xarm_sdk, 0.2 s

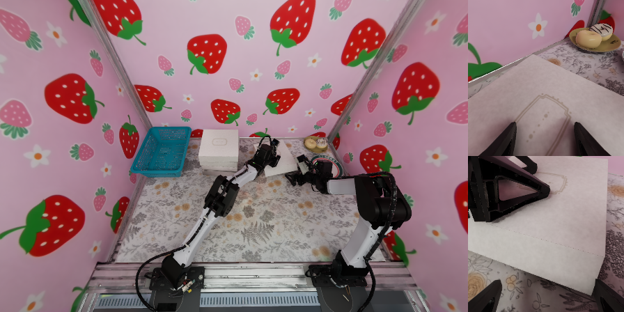R 460 -241 33, 69 45 -56, 52 -85 -5, 95. L 573 -150 56, 70 -60 -40, -65 -76 0, 61. Camera -51 89 798, 64 -1 -77, -1 -100 0
right.set_servo_cartesian([460.3, -240.8, 33.2, -175.2, -55.7, 27.4])
right.set_gripper_position(842)
left.set_servo_cartesian([573.1, -149.7, 56.3, -179.7, -66.7, -41.0])
left.set_gripper_position(544)

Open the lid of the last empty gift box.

right.set_servo_cartesian([462.8, -265.0, 45.0, -180.2, -56.5, 28.0])
right.set_gripper_position(849)
left.set_servo_cartesian([571.2, -148.5, 47.6, -179.5, -65.6, -41.5])
left.set_gripper_position(550)
